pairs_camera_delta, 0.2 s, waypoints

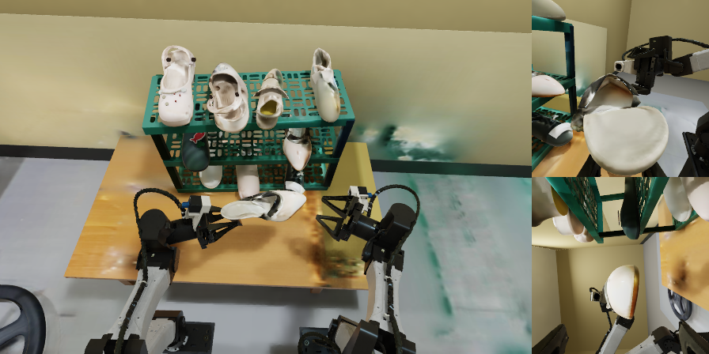R 150 86 800, -89 -38 26, -2 59 81, 93. L -86 106 775, 97 -21 13, 25 76 -61, 35. Camera 998, 2 -55 -83

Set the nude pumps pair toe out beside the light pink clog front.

R: position x=-2 y=+2 z=+0 rotation rx=-0.5 ry=-0.3 rz=+0.2 grip=+1 | L: position x=+0 y=-5 z=-11 rotation rx=+3.6 ry=-0.4 rz=-0.6 grip=-35
